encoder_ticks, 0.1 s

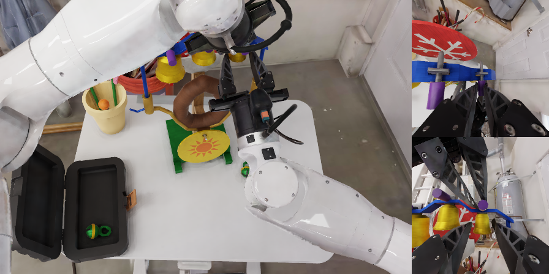R joints -47 -39 23 -116 41 -16 -51, 544 -96 357, 92 20 35, 21 -98 0, 39. L joints -11 -78 -18 -78 -166 7 81, 518 -100 394, 46 -34 -82, 17 -87 46, 13. Camera 7 -15 868, 56 -3 -83, -1 -100 3
1517,1601,2305,733,2515,1871,1467,39,1928,1163,1846,1161,156,2133,2973,13

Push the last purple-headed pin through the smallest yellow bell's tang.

1517,1601,2305,733,2515,1871,1467,39,1928,1163,1846,1164,152,2134,2975,26
